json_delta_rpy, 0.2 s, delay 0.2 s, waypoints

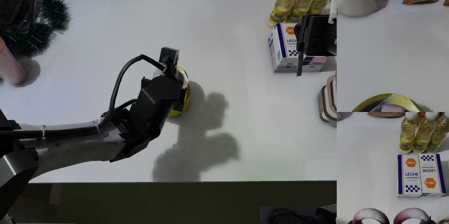R 360 -299 268, 75 -5 -66, -6 -100 1, 60. L 371 -24 114, 87 -31 -38, -34 -94 0, 15. Camera 9 -7 699, 41 0 -91, -5 -100 -2

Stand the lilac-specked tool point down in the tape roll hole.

{"right": {"position": {"x": -0.2, "y": 0.1, "z": 0.1}, "rotation": {"roll": 0.2, "pitch": -0.2, "yaw": -0.2}, "grip": 0.21}, "left": {"position": {"x": 2.5, "y": 1.6, "z": -6.7}, "rotation": {"roll": 0.9, "pitch": 1.0, "yaw": 0.5}, "grip": 0.00}}
